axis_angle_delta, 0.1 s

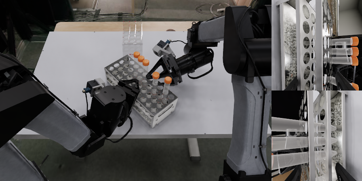R 344 -58 61, -24 90 -36, 24 -31 -92, 60. L 302 7 65, 85 -39 -35, 24 -30 92, 60. Camera -61 3 570, 58 -1 -82, -1 -100 0

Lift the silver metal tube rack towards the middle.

right position: 0.0 0.0 0.3; rotation: 0.78 0.48 -0.39 0.7; gripper: 6.1
left position: 0.0 0.0 0.0; gripper: 6.1
